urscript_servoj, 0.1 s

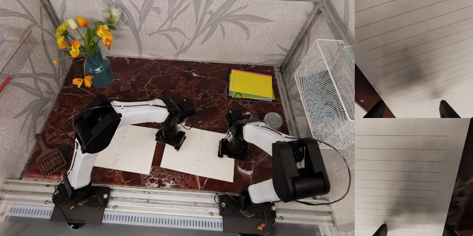R joints 14 82 37 -45 -3 20, 191 -246 15, 0 6 -100, -11 -99 -6, 62. L joints -52 120 86 -57 6 -30, 218 -10 30, -10 -6 -99, -38 -92 9, 62. Camera -162 -43 860, 53 2 -85, 6 -100 2
servoj([0.2427, 1.4349, 0.6440, -0.7826, -0.0521, 0.3525]) # right
rq_move(90) # right
servoj([-0.9044, 2.0872, 1.5016, -0.9973, 0.1120, -0.5149]) # left
rq_move(89) # left

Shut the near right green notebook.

servoj([0.2533, 1.4707, 0.6297, -0.7164, -0.1112, 0.3641]) # right
rq_move(91) # right
servoj([-0.9206, 2.0450, 1.5368, -1.0035, 0.1452, -0.5139]) # left
